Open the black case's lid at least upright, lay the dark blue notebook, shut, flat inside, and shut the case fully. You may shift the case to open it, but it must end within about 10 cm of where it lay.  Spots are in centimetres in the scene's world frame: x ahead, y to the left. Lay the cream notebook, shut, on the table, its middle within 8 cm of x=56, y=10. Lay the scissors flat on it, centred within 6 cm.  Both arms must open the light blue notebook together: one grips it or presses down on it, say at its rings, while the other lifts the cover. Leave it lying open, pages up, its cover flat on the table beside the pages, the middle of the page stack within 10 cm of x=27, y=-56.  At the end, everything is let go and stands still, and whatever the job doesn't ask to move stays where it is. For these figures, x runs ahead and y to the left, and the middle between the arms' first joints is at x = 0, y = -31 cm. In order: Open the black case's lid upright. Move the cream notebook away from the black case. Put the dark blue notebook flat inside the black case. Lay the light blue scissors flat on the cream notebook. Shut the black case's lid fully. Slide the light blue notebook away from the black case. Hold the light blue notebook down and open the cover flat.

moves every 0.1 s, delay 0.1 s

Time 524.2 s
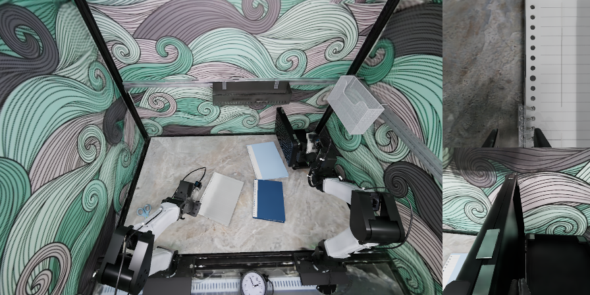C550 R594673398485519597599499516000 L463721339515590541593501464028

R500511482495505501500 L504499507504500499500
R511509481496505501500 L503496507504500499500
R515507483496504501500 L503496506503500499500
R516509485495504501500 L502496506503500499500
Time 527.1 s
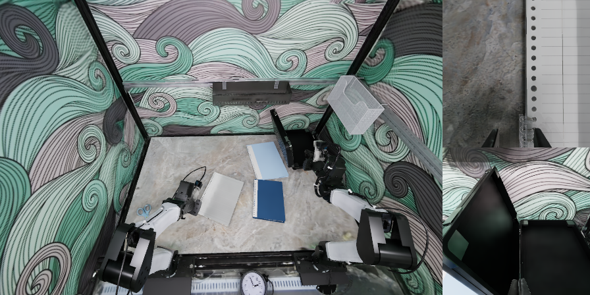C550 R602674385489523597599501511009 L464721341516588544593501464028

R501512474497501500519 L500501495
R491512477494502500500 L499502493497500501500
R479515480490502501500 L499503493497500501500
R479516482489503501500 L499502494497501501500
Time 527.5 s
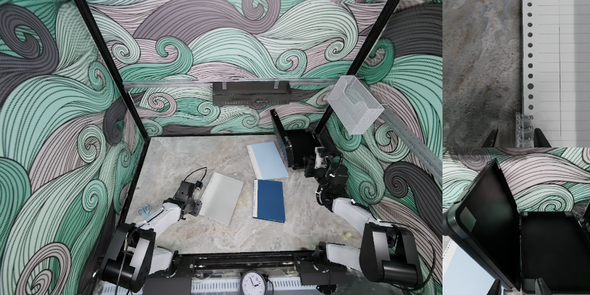C550 R599676377489527596599500511027 L464722340516589543593501464028

R477519482486505502500 L499504495
R478523482483508502500 L499506496
R481523484485507502500 L499506496
R481521483484509502500 L499504497
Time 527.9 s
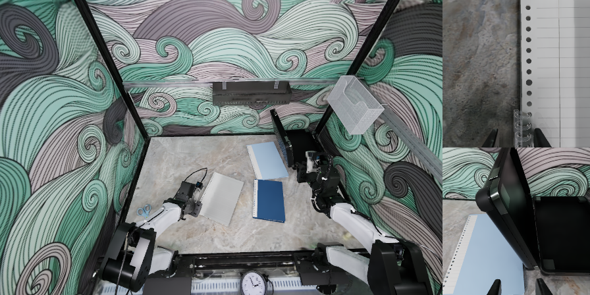C550 R588680370488538592599501513027 L464723339515590541593501464028

R481518482484510502500
R483512486487509502500
R482508486488509502500
R482509485487511502500
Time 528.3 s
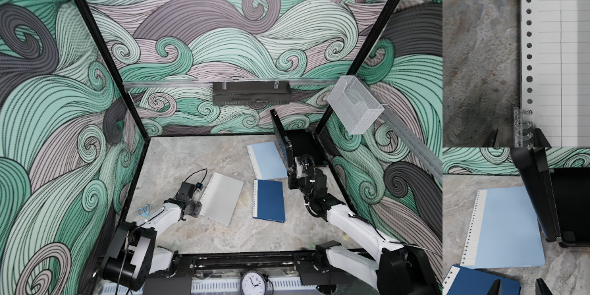C550 R581686364491552585600503509027 L464723339515590541593501464028

R484506488489510501500
R481508486488510501500
R481513485486511501500
R481513485487510501500
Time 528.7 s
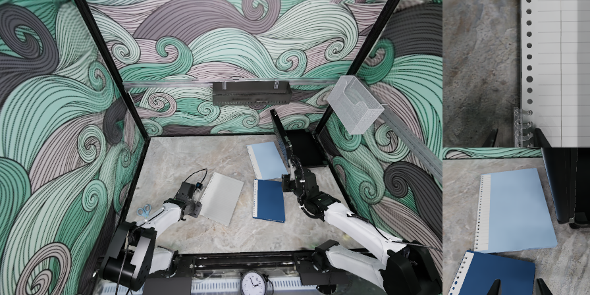C550 R572688359493561579600504506027 L464723339515590541593501464028

R479513484487510501500
R479514483486512500500
R477513483486511500500
R475513482486511500500
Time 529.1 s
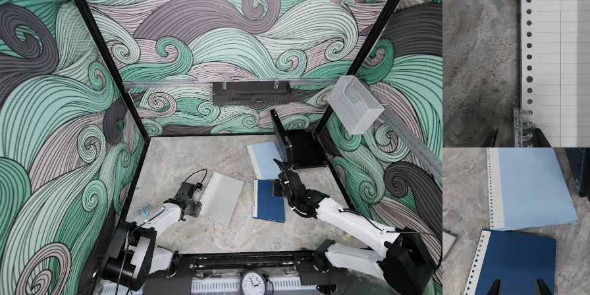C550 R561693352495574568600506502027 L464723339515590541593501464028

R476514480485512500500
R480513482487511499500
R479514481487511499500
R478515480486511498500
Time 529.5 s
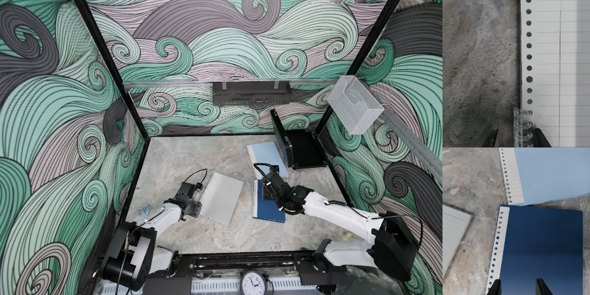C550 R551697346497583556600506496027 L464723339515590541593501463028

R484511485489509498500
R484510486490508498500
R485511484489508499500
R481514483489506499500
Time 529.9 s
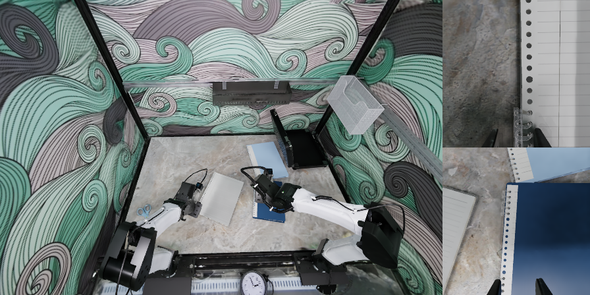C550 R546699343500587549599505491027 L464723339515590541593501463028

R481517483490506499500
R488518485492505498500
R490517487494505498500
R493515490496504498500
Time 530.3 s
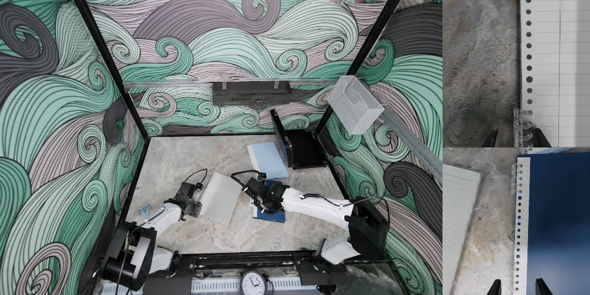C550 R540704338501591541599504488027 L464723339515590541593501463028

R493514493497504498500
R495514495498503498500
R496514496499503498500
R496513496
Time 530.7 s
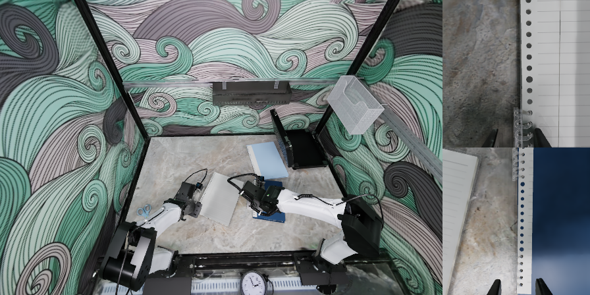C550 R538707336501592539599504487027 L464723339515590541593501463028

R498515495
R501514496499502497500
R502515496499502497500
R501515496499502497500
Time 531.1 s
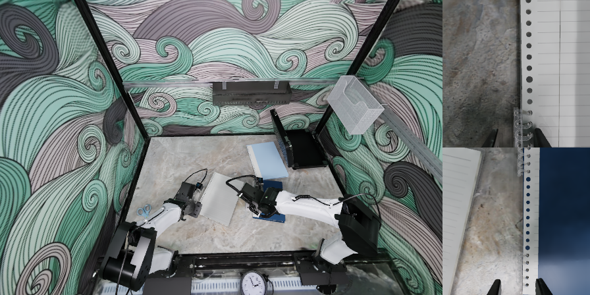C550 R537708336500592539599505487027 L464723339515590541593501463028

R502515496499502497500
R502515495499502496500
R502516495499502497500
R502514495499502496500
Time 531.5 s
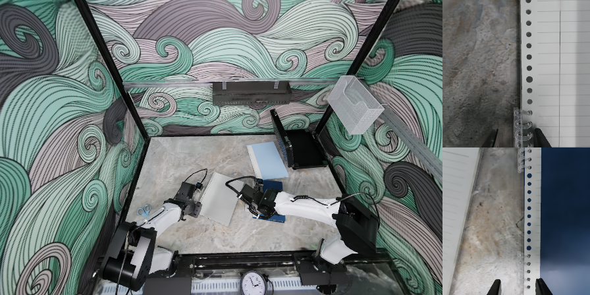C550 R537711335500592539599506486027 L464723339515590541593501463028

R503513496499502496500
R503510497499501496500
R503508497500501497500
R503508497499501496500
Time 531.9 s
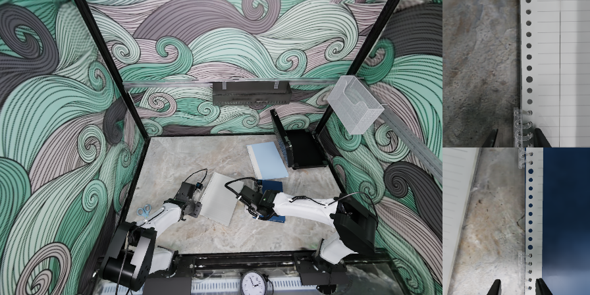C550 R537712335500592539599506486027 L464723339515590541593501463028

R504508497499501496500
R504507498499501496500
R504503499500501497500
R503501500
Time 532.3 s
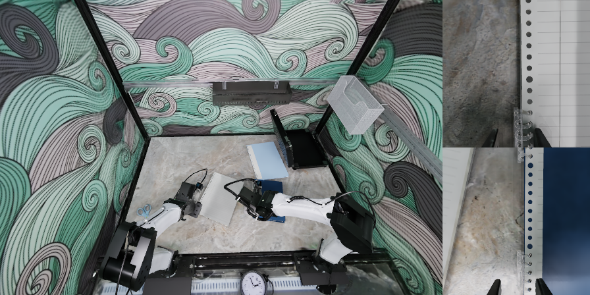C550 R537714334502593538599504486027 L464723339515590541593501463028

R503500500
R503500501
R502500501
hold
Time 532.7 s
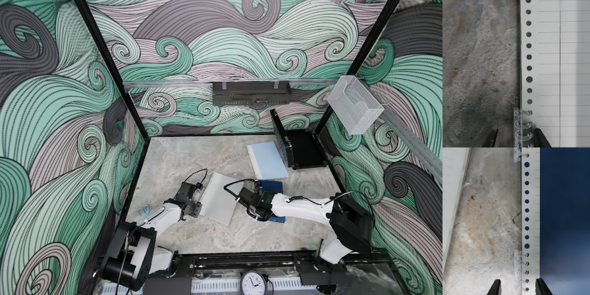C550 R538714334503592538599502485027 L464723339515590541593501463028

hold
hold
hold
R499503499 L500500500500500500472
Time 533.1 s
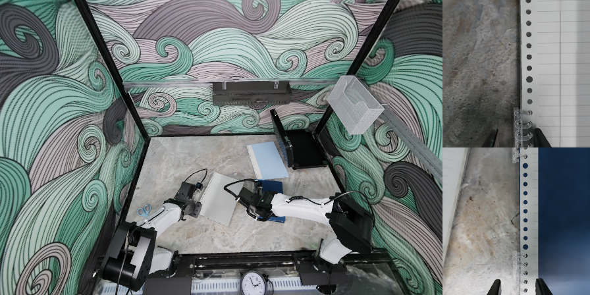C550 R538714334504592539599502485027 L464723339515590541593501463020

R498506499 L500500500500500500472
R497508498 L499500500500499500490
R496510498 L499500500500499501494
R497510499501500502500 L499490501503499500494
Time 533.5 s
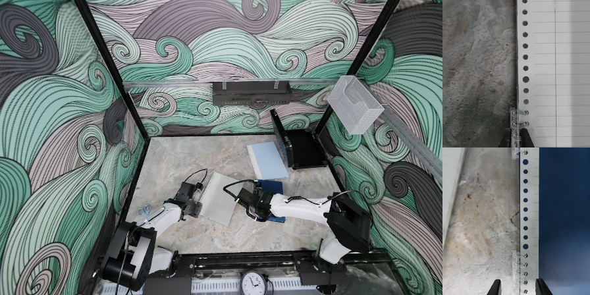C550 R538716333505592538599501486027 L464723339516590541593500463007

R497510500 L499480501507499499494
R497509501 L498465502508499498494
R496508501 L501454506508500497494
R496506501 L505456511507501495494
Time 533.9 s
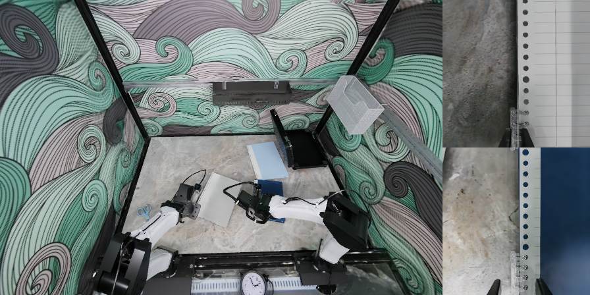C550 R538719333505592538599501486027 L462717335513590542593504464007

R497506501 L502451520507500495494
R497507501 L497449524507498494494
R498507501 L497452523506498494494
R498505501 L490462528507496493494
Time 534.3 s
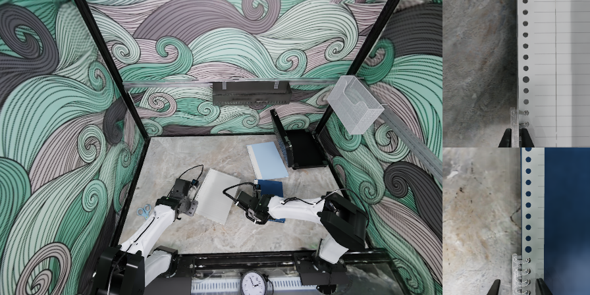C550 R537721333504592538599501486027 L458708338511589543594504467007

R497502501 L484473532507495493494
R497501501 L481480534506494494494
R498501501 L480483539507495495494
R498501501 L480481543508495494494
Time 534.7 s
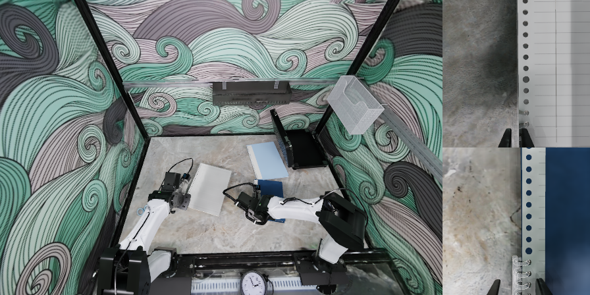C550 R537721333504592539599502486027 L450707342507591542597504475007

L478480546510495494494
L476479550512494495494
L475478552513494495494
L478478551513495495494
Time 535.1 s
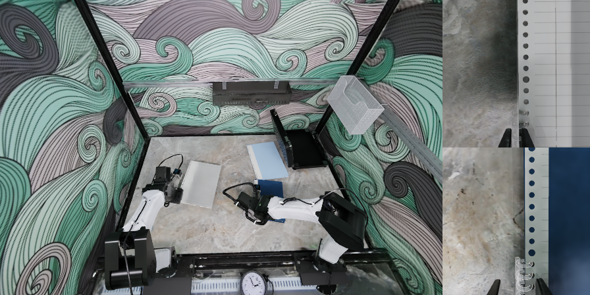C550 R537721334503592540599503486027 L439708348503592540599503485007

L475478552513494495494
L473479553513494496494
L475479550513495496494
L473480550513494497494
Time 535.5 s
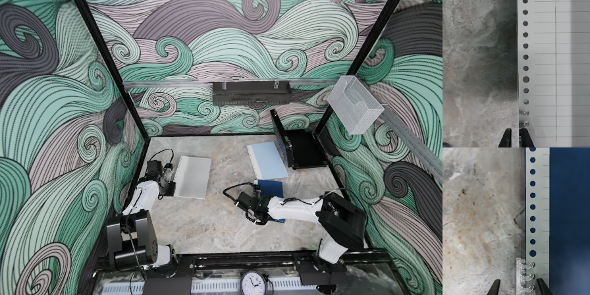C550 R537721334503592540599503485027 L429708355500592540600503494007

L472480551513494497494
L474480549513494497494
L471480550513493497494
L469480550513493498494
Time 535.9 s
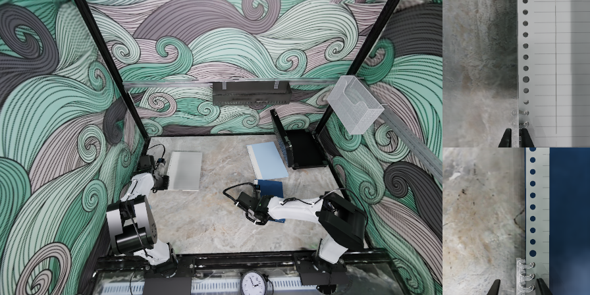C550 R537721334503592540599503485027 L420708362496591541600503502007

L472480547513493498494
L471482546512492498494
L470484545512492498494
L469490545511492498494
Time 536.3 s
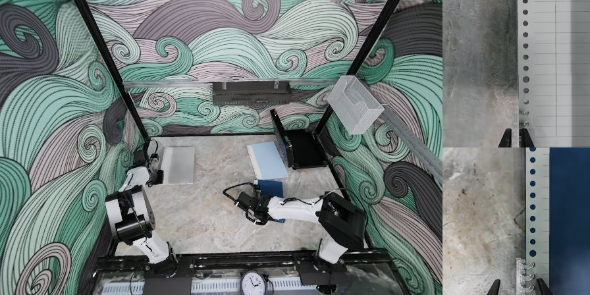C550 R537721334503592540599503485027 L411708370494591542600503509007

L471496540510492498494
L478500535509494499494
L483502532509496499494
L486500530509497500494
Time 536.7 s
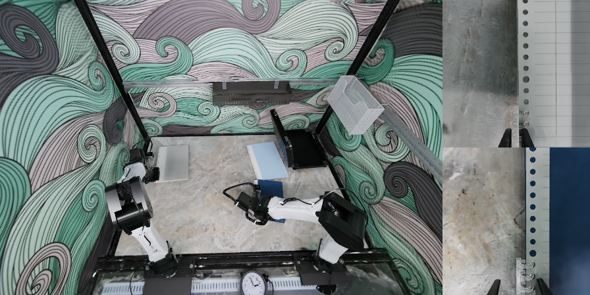C550 R537721334503592540599503485027 L406714374493592539599502514007

L487499530510498500494
L487496530511498500494
L488495530511498500494
L488493529511498500494
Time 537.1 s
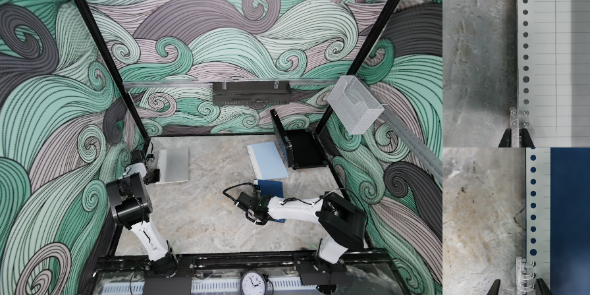C550 R537721333503592539599503486027 L404719375493592538599502514007

L489494527510498500494
L490496525509498500494
L490498523508498500494
L491500521507498500494
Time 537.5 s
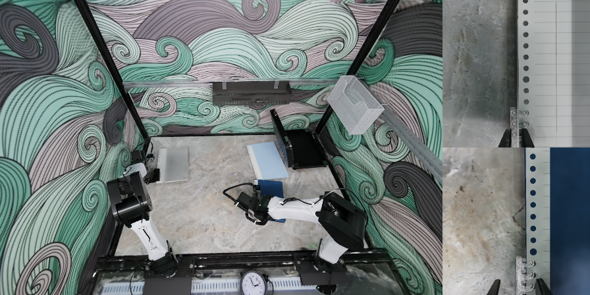C550 R537721333503592539599503486027 L404721377493592540599502514007

L491501519505498500494
L491500517505498500494
L492501516504498500494
L492503514503498500494
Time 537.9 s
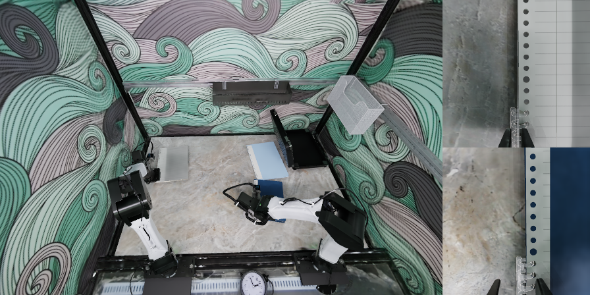C550 R537721333503592539599503486027 L403722378493591540599501514007

L492503513503498500494
L493502513503498500494
L493500512503498500494
L493500511503498500494
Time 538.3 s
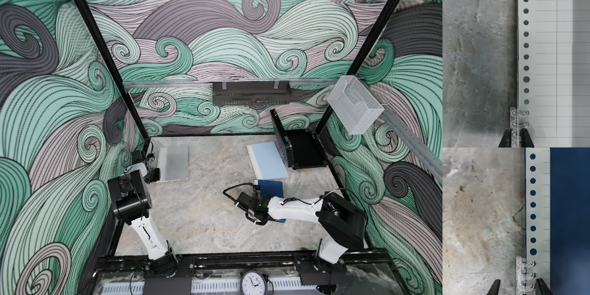C550 R537721333503592539599503486027 L403722379493591541599501514007

L494500511503498500494
L494500511503498500494
L494499509503498500494
L495498507502498500494
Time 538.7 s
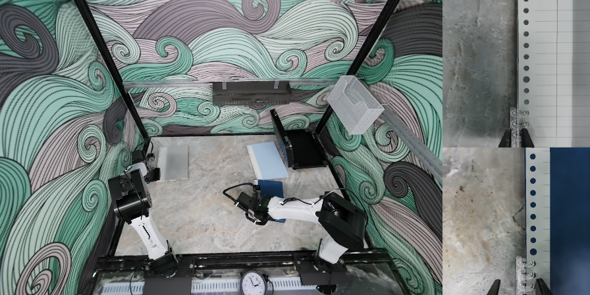C550 R537721333503592539599503486027 L403723380493591541599501514007

L496497504
L497497504
L497497502
L498497502
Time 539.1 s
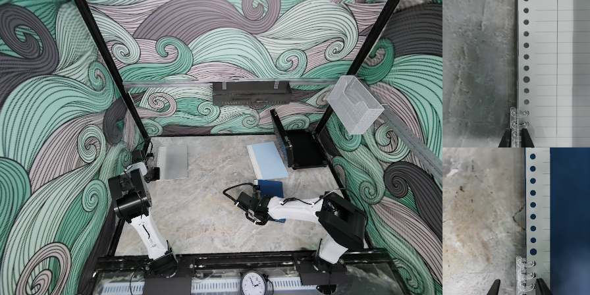C550 R537721333503592539599503486027 L402723381493591541599501516007

L498497502
L499497503
L500497503
L501497503
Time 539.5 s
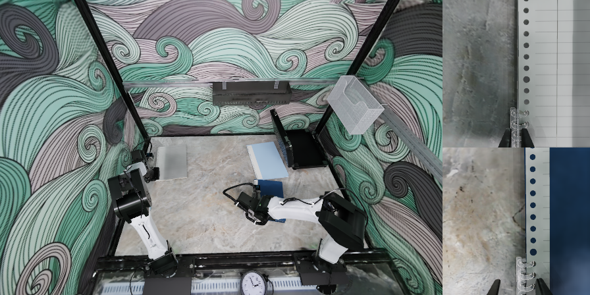C550 R537721333503592539599503486027 L401723381492591541599501517007

L501498502
L501498502
L502498502
L501498502
L501498502
L501498502
L501498502
L501498502
L501498502
R500500500500500500473 L501488502504501501534
R500500500500500500473 L501478502506501502534
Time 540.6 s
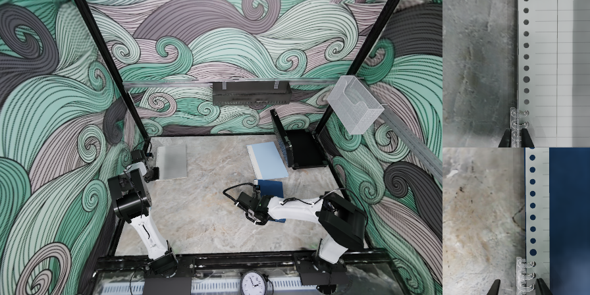C550 R537721333503592539599503485011 L401723381492590542599501517016

R499500500500500501489 L502464499505501502524
R499500500500500501494 L503456493
R499500500500500501494 L504457488
R499487500502500504494 L506465473494497499500
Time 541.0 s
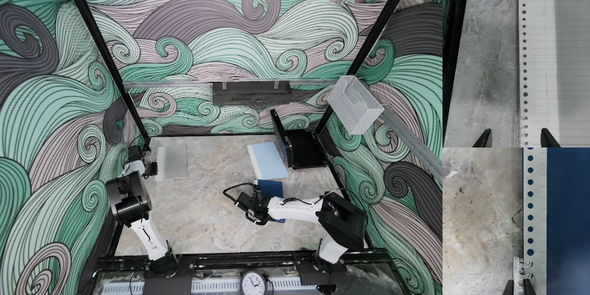C550 R537721333503592539599503485007 L399708386489584553599503516040

R499473500504500508494 L509475456491495497500
R499459500505500506494 L510493443488492496500
R497446502505500503494 L509507436487489496500
R495451503504500500494 L507519441486489496500
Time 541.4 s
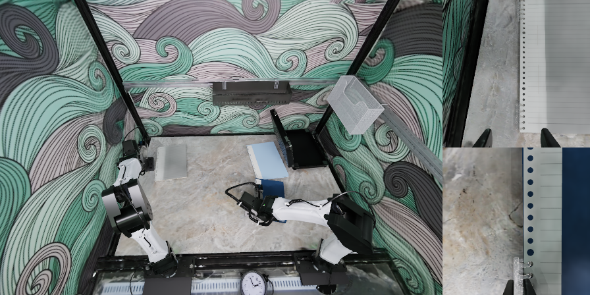C550 R538715332501592540599506485007 L401697379487583554598502520040

R506453505504499498494 L505524440486488496500
R521456505503498496494 L504522439488487497500
R524462505503498496494 L503519445489489498500
R530469509504497497494 L502514446490488499500
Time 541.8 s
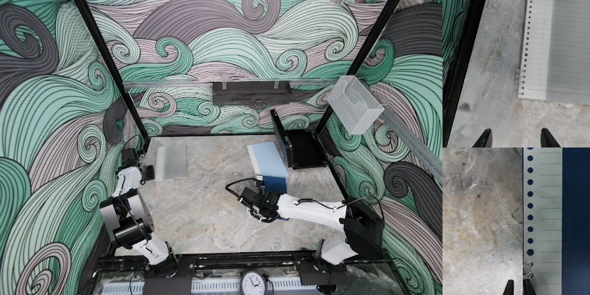C550 R541705332502592540599504485007 L403701366486586548595499530040

R534477510504495499494 L502515445490487499500
R530483509504495499494 L503518447489489498500
R533487507502494500494 L502518445489488498500
R532489507502492500494 L503518443489488498500
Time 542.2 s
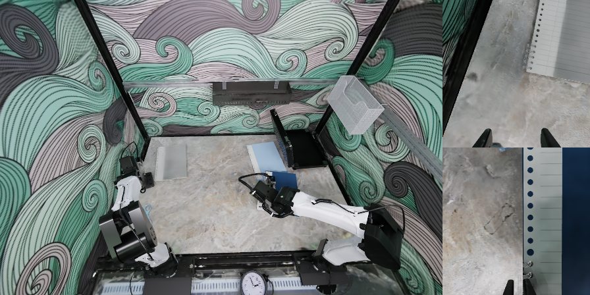C550 R553702335504591540599501486007 L404701355482587546592498539040

R526490505502492501494 L504520446488489498500
R528488508503492502494 L505519447488489498500
R528488509502491503494 L505519448488490497500
R523489508502491503494 L506521450488491497500
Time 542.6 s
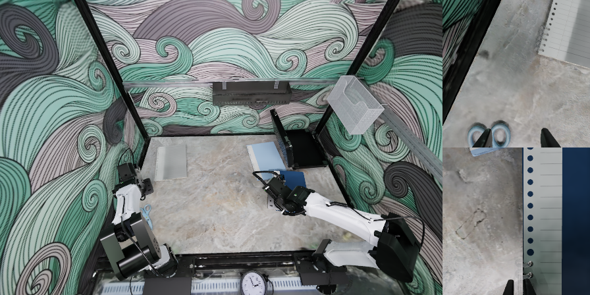C550 R566702336504592539599501488007 L404701345479587543588498547040

R526489509503491503494 L506520450488491497500
R527489509503489503494 L507520451488491497500
R530490508503489503494 L507521450488491497500
R531488511504489503494 L507522450487491497500
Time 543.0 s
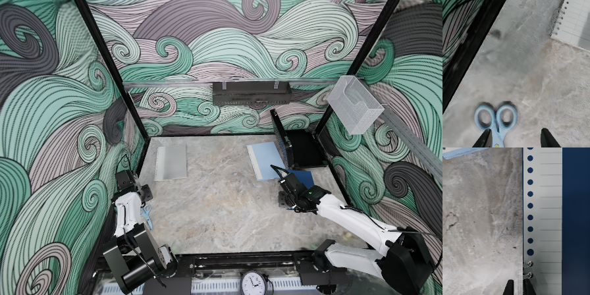C550 R578701338503593537599501489007 L404702337476588541585498553040

R528488510504487502494 L508523454487492497500
R526489510504487502494 L508525457487493497500
R527489510505487502494 L508527461488494497500
R526489510505487502494 L508527464488495497500
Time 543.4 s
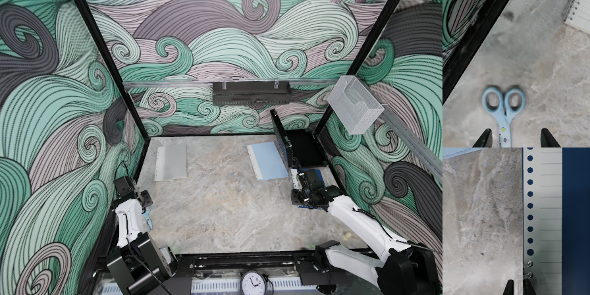C550 R589701339501593536600502492007 L405704332475589539582498557040

R524488510505487502494 L507526468489496497500
R522487511506486502494 L506525472490496498500
R519487512506487502494 L505524474491496498500
R517486514507487502494 L505524476491497498500
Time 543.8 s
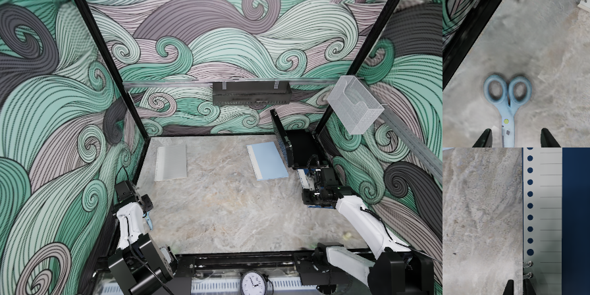C550 R601702339499594533600502497007 L406708329476590536581498559040

R514485516507488502494 L505523478492497499500
R512483518508489501494 L505523479492498499500
R510480519509490501494 L505525479492498499500
R508480520510491501494 L505524480492498499500
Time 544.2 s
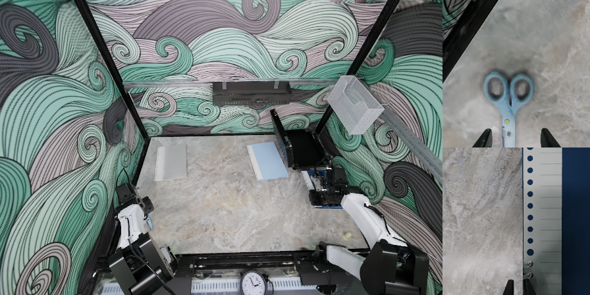C550 R606703339497595531600503501007 L406710328476590536580498559040

R508480519510492501494 L505522480491498499500
R508481519510493501494 L505519480491498498500
R508481519510493501494 L505518480491498498500
R508480519510494501494 L506519479490498498500
